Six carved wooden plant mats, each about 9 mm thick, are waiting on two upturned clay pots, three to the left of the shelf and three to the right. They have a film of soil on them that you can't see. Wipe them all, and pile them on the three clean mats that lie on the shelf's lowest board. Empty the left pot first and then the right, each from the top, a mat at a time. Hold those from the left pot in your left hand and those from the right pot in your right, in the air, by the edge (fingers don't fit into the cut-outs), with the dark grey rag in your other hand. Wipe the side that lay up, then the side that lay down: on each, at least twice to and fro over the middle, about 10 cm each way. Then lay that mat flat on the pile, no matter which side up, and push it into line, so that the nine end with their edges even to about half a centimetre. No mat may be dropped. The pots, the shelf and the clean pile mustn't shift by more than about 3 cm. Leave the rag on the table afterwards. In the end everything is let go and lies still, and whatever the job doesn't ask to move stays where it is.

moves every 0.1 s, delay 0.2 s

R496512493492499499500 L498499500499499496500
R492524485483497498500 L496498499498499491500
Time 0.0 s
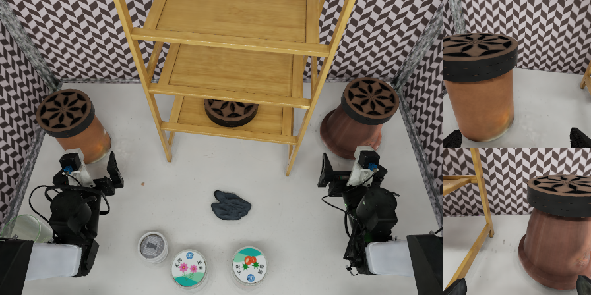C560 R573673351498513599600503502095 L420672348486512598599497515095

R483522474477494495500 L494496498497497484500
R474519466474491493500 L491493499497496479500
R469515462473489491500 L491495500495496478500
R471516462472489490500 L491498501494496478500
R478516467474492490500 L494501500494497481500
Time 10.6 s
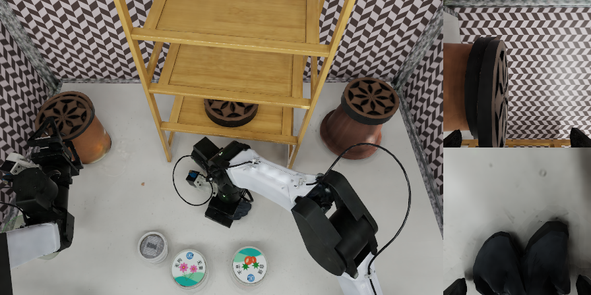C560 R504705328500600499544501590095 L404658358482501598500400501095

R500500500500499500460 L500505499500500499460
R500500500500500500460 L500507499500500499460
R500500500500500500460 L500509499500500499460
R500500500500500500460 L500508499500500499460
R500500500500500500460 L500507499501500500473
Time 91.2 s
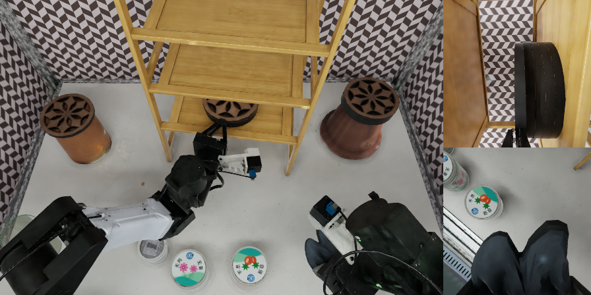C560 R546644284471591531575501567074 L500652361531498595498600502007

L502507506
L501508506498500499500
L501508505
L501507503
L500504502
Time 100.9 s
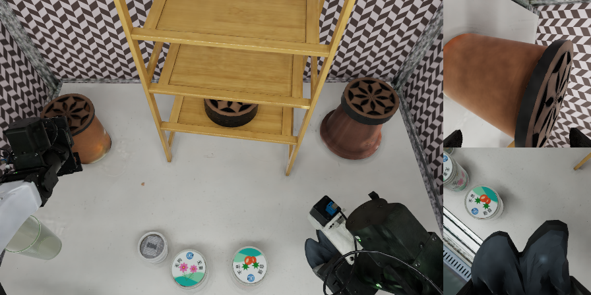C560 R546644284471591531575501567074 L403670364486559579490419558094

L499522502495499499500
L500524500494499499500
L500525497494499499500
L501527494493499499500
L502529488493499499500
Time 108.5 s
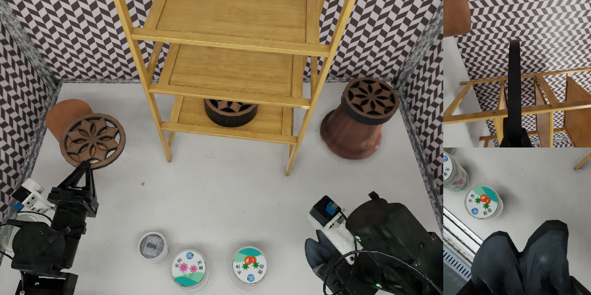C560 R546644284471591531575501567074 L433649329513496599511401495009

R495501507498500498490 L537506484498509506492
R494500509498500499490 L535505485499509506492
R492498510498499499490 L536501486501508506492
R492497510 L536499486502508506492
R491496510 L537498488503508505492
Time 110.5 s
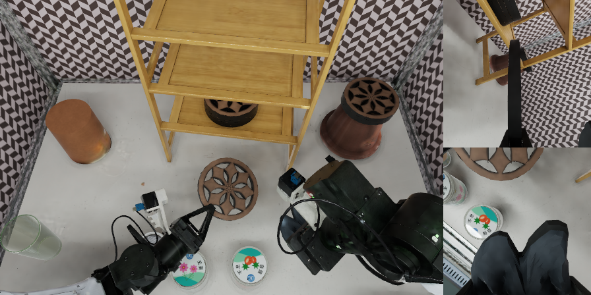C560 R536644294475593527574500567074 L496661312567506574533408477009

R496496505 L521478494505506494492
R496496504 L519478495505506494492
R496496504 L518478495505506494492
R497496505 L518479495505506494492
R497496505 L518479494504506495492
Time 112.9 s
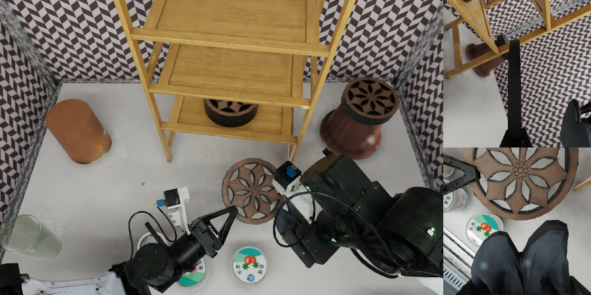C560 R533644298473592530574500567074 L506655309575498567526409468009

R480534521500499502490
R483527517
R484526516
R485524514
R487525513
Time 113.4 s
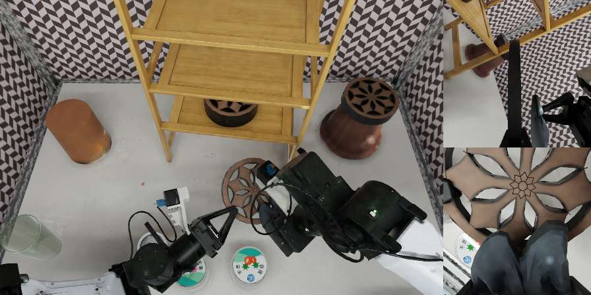C560 R528656304473592528574501567074 L506655309575498567526409468009

R488525512
R483511518 L501499499
R476501524 L504497495
R479498521 L506494494502502497492
R478494523 L508492491502504496492
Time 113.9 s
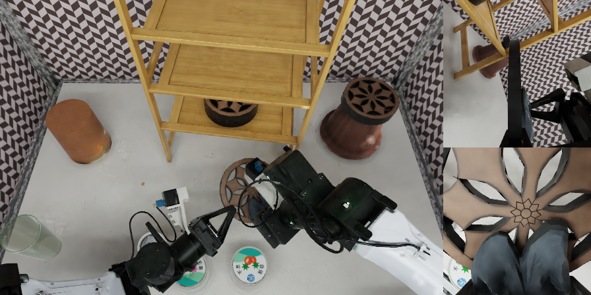C560 R520660312472592529574502567074 L504658311572502569531409471009

R480493523 L509492489502504496492
R483495519 L508491491502503495492
R483496521498500498490 L509492491502503496492
R483496521497500497490 L509492491502503495492
R485497518497500497490 L508491492503503495492
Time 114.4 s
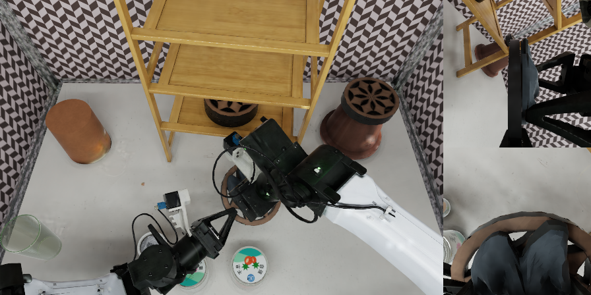C560 R512655320469591529573503568074 L506659309573503569531409471009

R502509499498501497490 L506490495503502495492
R520521479497501497490 L503487497503502495492
R526524473497501497490 L502486498503502495492
R530525469497501497490 L500483500503502495492
R529524470498501497490 L498482502503501495492
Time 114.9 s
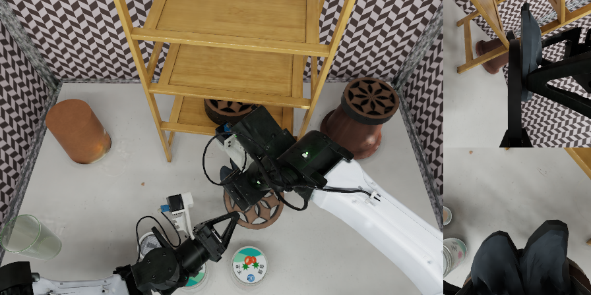C560 R512655320469591528573503568074 L507660308574504568531409471009

R527524471498501497490 L497482502503501495492
R528524470498501497490 L496481503504500494492
R529526469498501497490 L496482505503500495492
R528525471498501497490 L496483505503500495492
R510512490498501497490 L498483502503500494492
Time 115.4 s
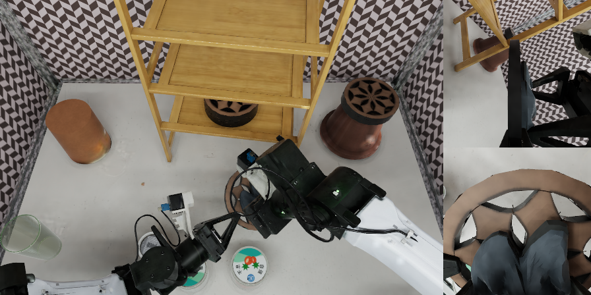C560 R522661310469591529573503568074 L507660308575504566531410471009

R492501510498501497490 L500486499503500495492
R484496519498501497490 L501488498503500495492
R479492524 L503489497503500495492
R480492524498501498490 L505489494503502495492
R481493522498501497490 L506490493503502495492
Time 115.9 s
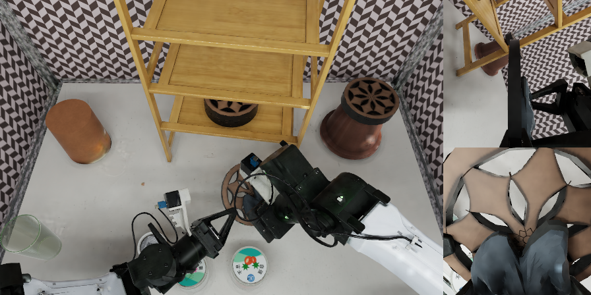C560 R519660313469591529573503568074 L505659310573503568531409471009

R480493522498501497490 L507491492502502496492
R479493523498500497490 L508491491502503495492
R481495522498501497490 L508491491503503495492
R499507503498501497490 L506490494503503496492
R516519483497501497490 L504489496503503495492
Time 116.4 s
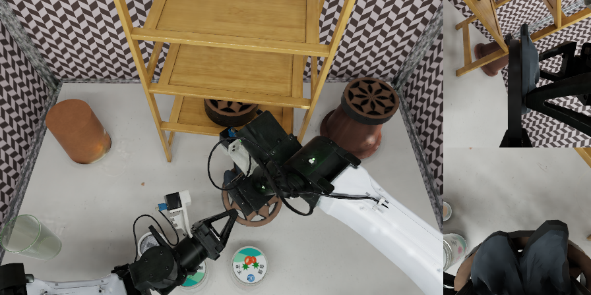C560 R509652324469591529573503568074 L506659309573503569531409471009

R524523475497501497490 L503487497503503495492
R529525469497501496490 L501484499503502494492
R529525469498501497490 L499484501503501495492
R528525470498501497490 L498483503503500495492
R529525470498501497490 L497482503503501495492
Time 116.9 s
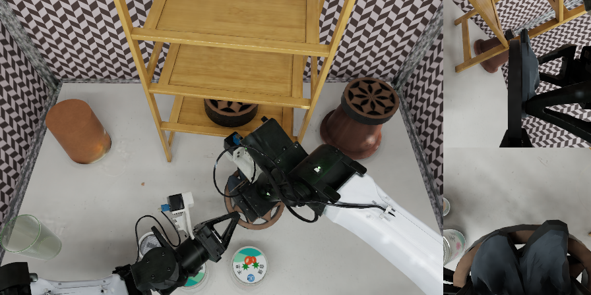C560 R517658315469591529573503568074 L507660308574504567531409471009

R529525470498501497490 L496482504503500495492
R528525471498501497490 L496482505503500495492
R523511477498501497490 L497483503520500510492
R517497482498501497490 L498485502536500525492
R516485484498501496490 L498487502550499538492
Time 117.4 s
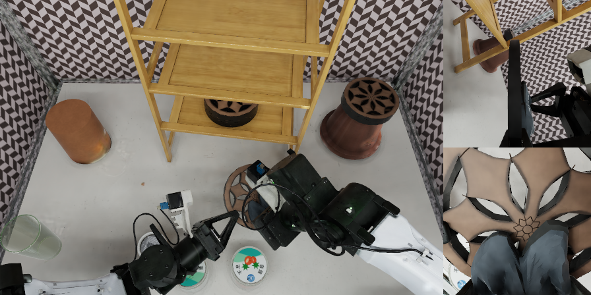C560 R525663306469590529573503568074 L506659308575503566532411468009

R518477482498501496490 L498490502556498546492
R519471480499502496490 L498494503559497551492
R521470479499502496490 L498500503560496554492
R524475475498502496490 L498504504561495556492
R527479473497502495490 L498507503561495557492
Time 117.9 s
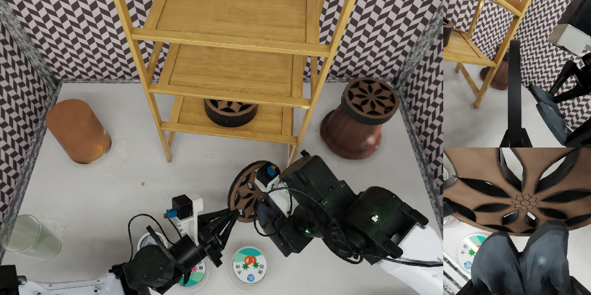C560 R528653303469590530573502568074 L506654308575497566562470427009

R530486470496502494490 L498508504560494557492
R529491470496501494490 L498510504555494554492
R525497475496501494490 L498511504543495544492
R517497483497501495490 L498511504544495545492
R509493492498501496490 L498511504548494549492
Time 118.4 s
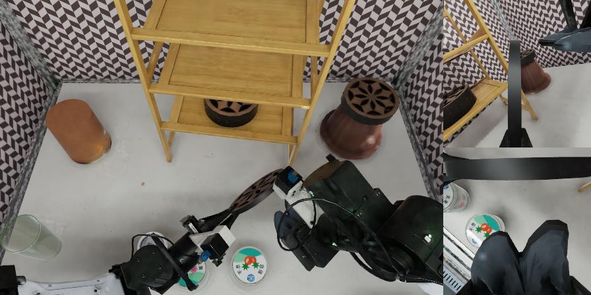C560 R536645295471591529573502568074 L507652308575495566556558440009

R503493498 L498511504548495548492
R499496502499502498490 L498511504542495544492
R499501503 L498511504535495537492
R499502503499502498490 L498511504530496533492
L497511504520496524492
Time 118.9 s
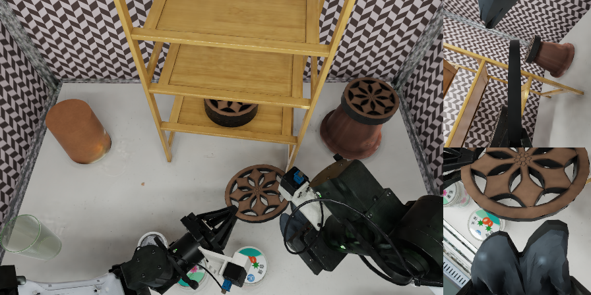C560 R536643295472592528573502568074 L507652308575494566519597486009

R499500502 L498511504523496527492
R497499504501501500490 L497511504529496532492
R496499505 L498511504532495535492
R498499504 L498511504524496527492
R499499502 L497511504514497518492
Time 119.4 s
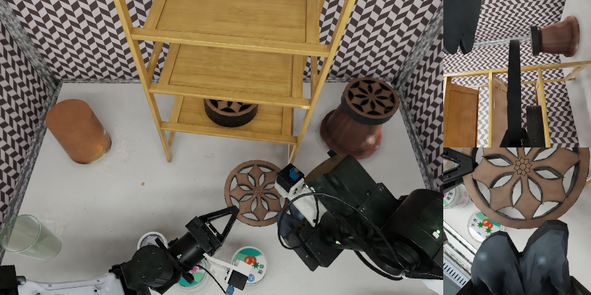C560 R535643296472592528574502568074 L507652308575494566489597521009

L497511504506497511492
L498511504502498507492
L498511504499498505492
L497511504498498504492
L498511504498498504492
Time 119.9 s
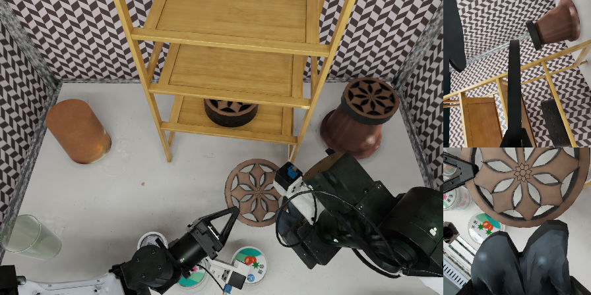C560 R534642296472592528574502568074 L507652308575494565478591534009

L498511504498498504492
L498510503498498503492
L499508502498499502492
L499506501
L499503501
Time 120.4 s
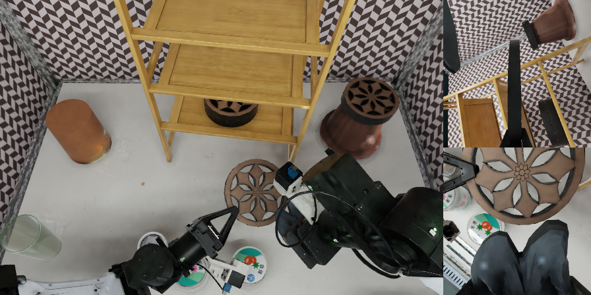C560 R534642296473592528574501567074 L506654308575497566475591533009

hold
hold
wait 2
R494512506
R488525513
R487529514
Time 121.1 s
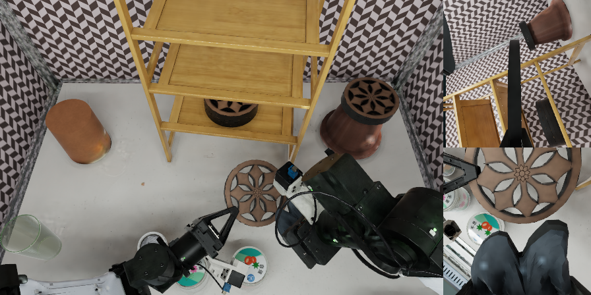C560 R534642297472592529574501567074 L506655309575498566474591533009

R485535517500500500490
R483535520501500502490
R486527516
R487525515
R486522515
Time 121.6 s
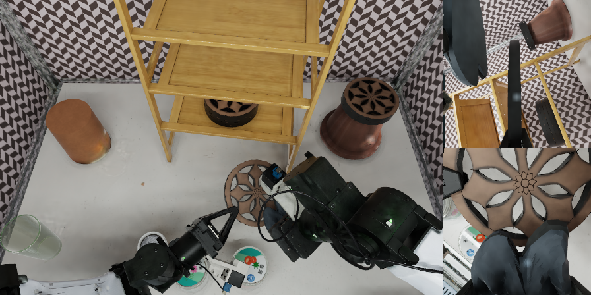C560 R529655302473592529574501567074 L506655309575498566474591532009

R488525514
R488525513
R483511519 L501501498
R477499525 L504498495
R475492528 L506495493502502498492
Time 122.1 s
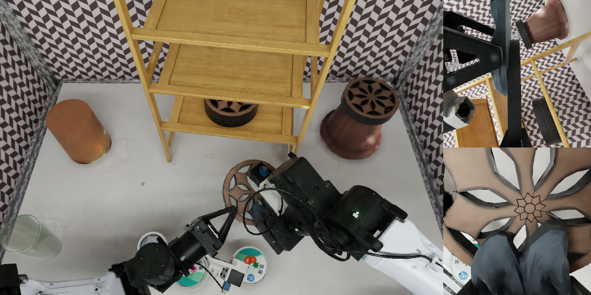C560 R525661307472591530574501567074 L505657310573500569471591530009

R474486530 L507491492502503497492
R476485529 L508490491503503496492
R479488526 L508491491503503496492
R480489525497499499490 L508491491503502496492
R481491523496499498490 L507491491502502496492
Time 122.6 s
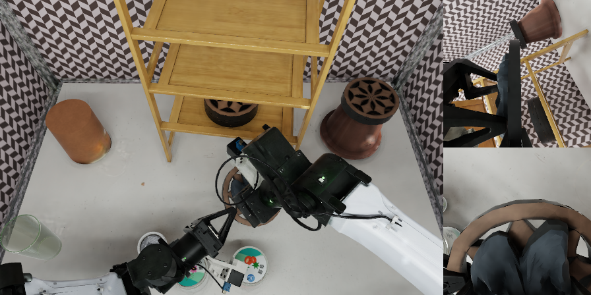C560 R511654321470590532574501567074 L506659309573502569470591530009

R483491522496499498490 L507490492503502496492
R501504502496499497490 L504489495503502496492
R519518482496499497490 L503488497503502496492
R528524472495499497490 L502487497503502496492
R531522469497499498490 L501484499503502496492
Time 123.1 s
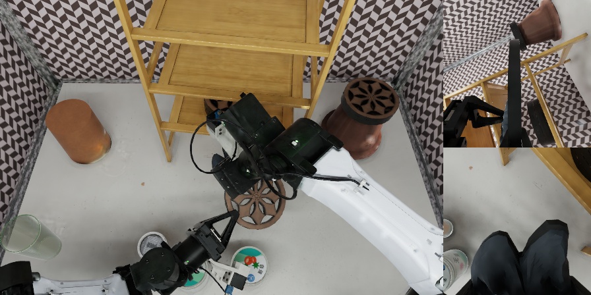C560 R507651326470590532575501567074 L507660308572502569469591529009

R528519471 L501482499504503496492
R525518474 L501482499503503496492
R525518473 L500482500503503496492
R525519473 L500483500503503496492
R525519474 L500484499503503496492
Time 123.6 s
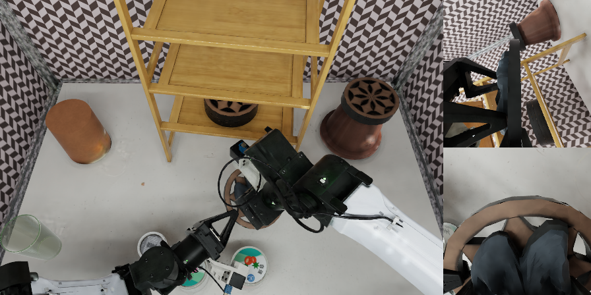C560 R518658314472591530575501566074 L506659309573502569470591529009

R508507493 L503486497503503497492
R489495513 L504487494503503497492
R480490522 L505489494503502497492
R477487526 L506489493503502497492
R478488525 L506490493503502497492
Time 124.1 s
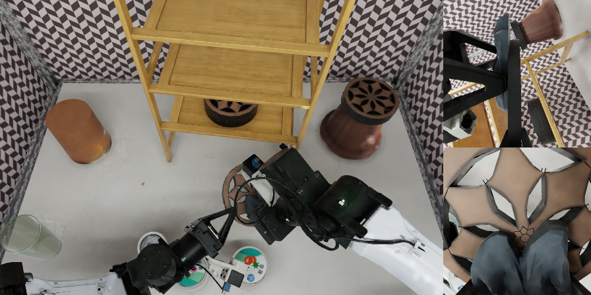C560 R519659313471591531575501566074 L505658310573502569470591529009

R480489523497499498490 L507490492503502497492
R480490523497499498490 L508491492503503497492
R481491523497499497490 L508491492503502497492
R483492521497499497490 L508491492503502497492
R501504501496499497490 L506490494503502497492
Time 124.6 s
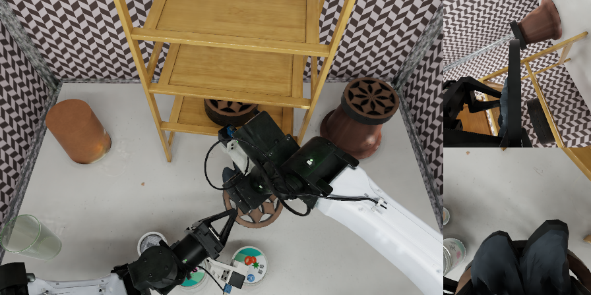C560 R508652324470590532575501567074 L506659309572502569470591529009

R519517482496499497490 L503487497503502496492
R528524471495499497490 L502486499503502496492
R531522468497499498490 L501483500504502496492
R528519471 L501482499504503495492
R525517474 L500482500504502496492
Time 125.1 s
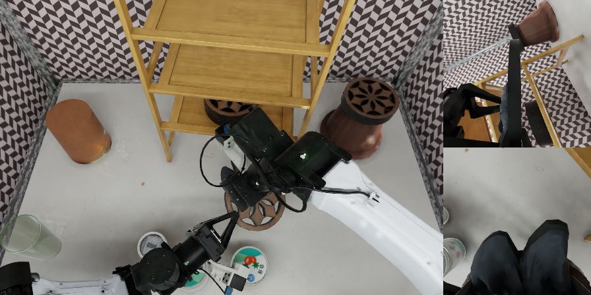C560 R512655321472591530575501567074 L507660308573503569469591528009

R525517474 L500481500504502496492
R525517474 L500482500504502496492
R525518475 L500483500504503496492
R523502476 L500483501504503497492
R520484479 L499483501503503497492
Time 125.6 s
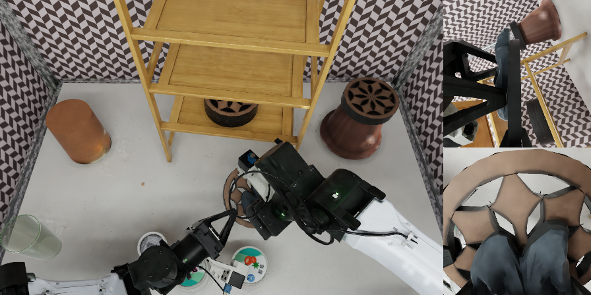C560 R523661309472591530575501566074 L506659309573502569470591529009

R518476481499499499490 L500484500503503497492
R522473476 L498489500501500498492
R526474472498500497490 L497495500498498498492
R529478467497500496490 L495496501497496498492
R533483464497500496490 L489492504496493495492
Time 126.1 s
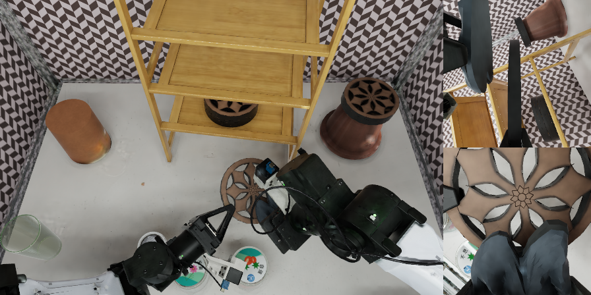C560 R528652303470590532575501567074 L504656310573499569473592530009

R536488462497500497490 L484489508495490493492
R537493462497500497490 L481487510494488492492
R537495461497500497490 L476486512493486490492
R537497461496500496490 L472486515492484489492
R527502471496501496490 L479491512494487491492
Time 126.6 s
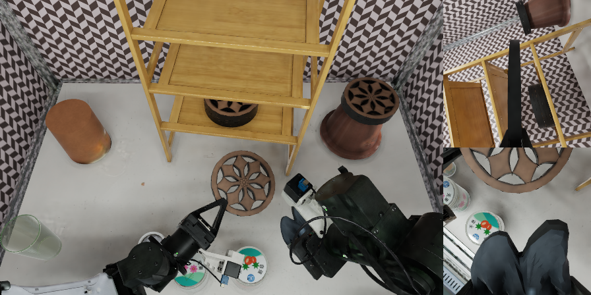C560 R539644291468589533574501567074 L499652313564497577478595522009

R518505482496501495490 L477491514494486490492
R510506491496501496490 L476491515494485489492
R506506496497501496490 L479490512495488491492
R504505498497501497490 L479487512496488490492
R504504498498501497490 L481487511497489490492
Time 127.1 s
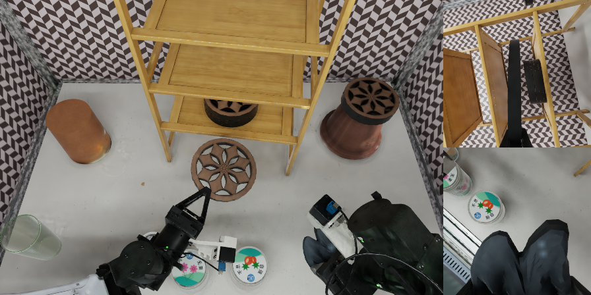C560 R545643284469589533574501567074 L491649318550497587487598511009

R503504498 L482487512497489490492
R503502499 L487488509498491492492
R502501499 L493486510499493493492
L498485510500494493492
L500485511500495494492
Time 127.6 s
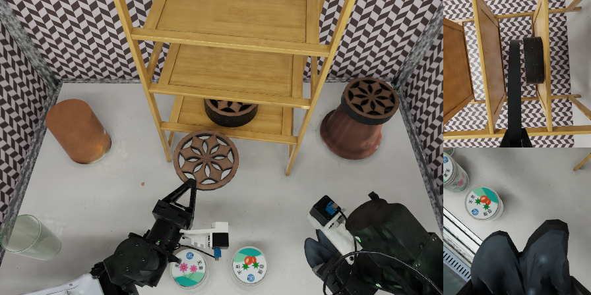C560 R546644284471591531575500567074 L485648321539497592494600506009

L501487511500495495492
L501488511500495495492
L504489509500497496492
L506491507500498497492
L505491505
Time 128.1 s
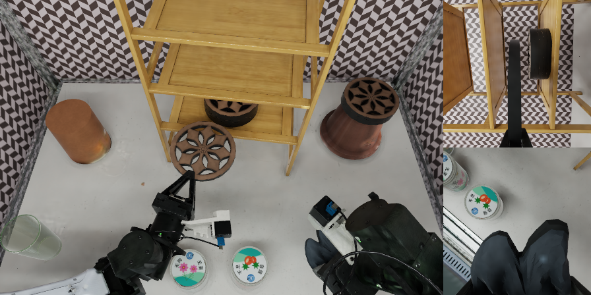C560 R546644283472591531575500567074 L485646325533496594498600505009

L503492504
L502493502
L502493502
L502493502
L502493502
L502494502
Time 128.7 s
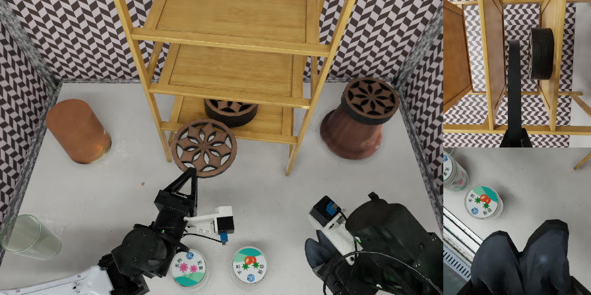C560 R546644283472591531575500567074 L485645326532495595500600505009

L502497501
hold
hold
hold
hold
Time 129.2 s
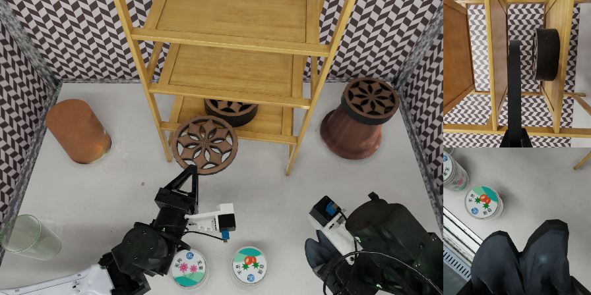C560 R546644283472591531575500567074 L486643326532495595501600505009

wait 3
L503500509
L506500519
L510501531
L514500536500502499492
L517498538500503498492
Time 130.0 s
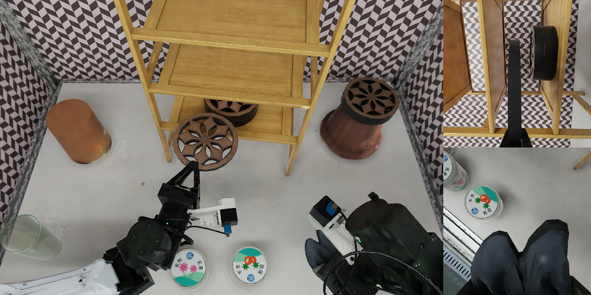C560 R546644283472591531575500567074 L487645334529497596498600503009

L517496538501504498492
L518497537501504498492
L518500537500504499492
L517503535500504499492
L514503530500504499492
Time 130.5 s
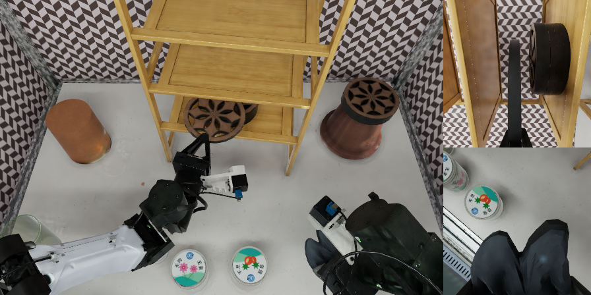C560 R546644283472591531575500567074 L493645351528497596499600503009

L512505525500504499492
L509503514500504499492
L508503511500504499492
L506502510500503499492
L506503512
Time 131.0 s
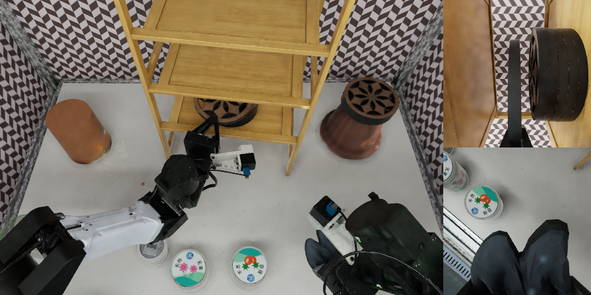C560 R546644283472591531575500567074 L496647359529497596500600503009

L505503510
L504506506499502501492
L504508503
L504510503498502501492
L504511503498502501492
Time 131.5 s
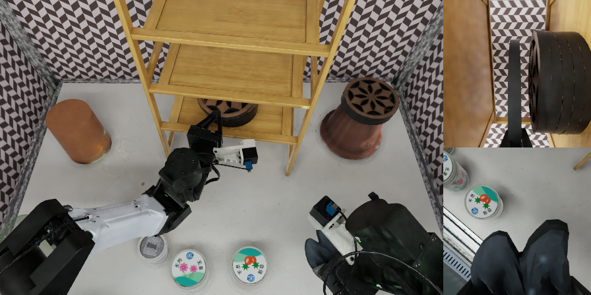C560 R546644283472591531575500567074 L497648362530498595500600502009

L504510503
L503507502
L502504501
hold
hold
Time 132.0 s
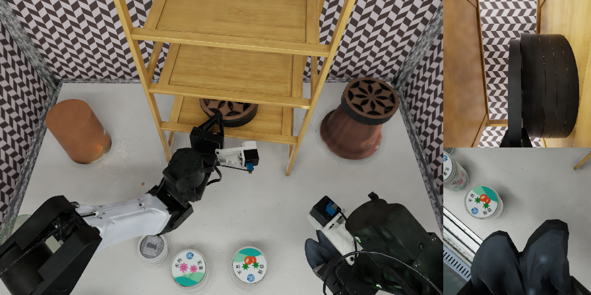C560 R546644283472591531575500567074 L498651363530500595499600500009

hold
L501499500500502500540
L501499500500501500540
L501499500500501500534
L500500500500501500508
hold
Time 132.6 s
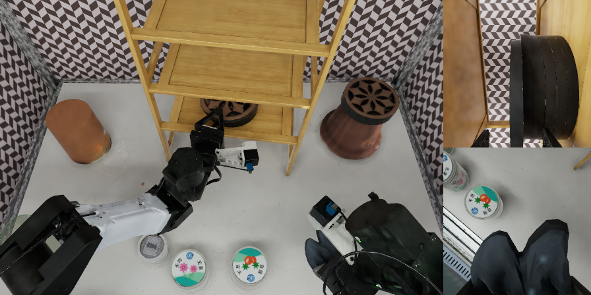C560 R546644283472591531575500567074 L498650363531500595499600501051

hold
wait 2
L498499493
L496496488
L493496478
L489495470
